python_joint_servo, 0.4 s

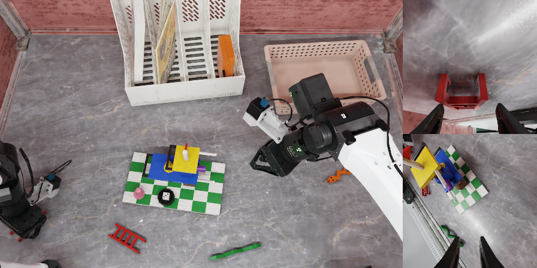R joints 20 86 74 -63 -31 -18, 261 -120 176, 3 54 -84, 67 -64 -39, 25. L joints 28 89 44 -55 -17 58, 144 428 22, -30 18 -94, -55 -84 2, 66. Camera 12 -6 847, 42 1 -91, 2 -100 -1
right.servo_j([0.343, 1.504, 1.286, -1.103, -0.535, -0.306])
right.gripper.move(0.025)
left.servo_j([0.481, 1.558, 0.765, -0.967, -0.297, 1.010])
left.gripper.move(0.066)

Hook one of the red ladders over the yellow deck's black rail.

left.servo_j([0.491, 1.570, 0.756, -0.921, -0.302, 1.038])
left.gripper.move(0.065)
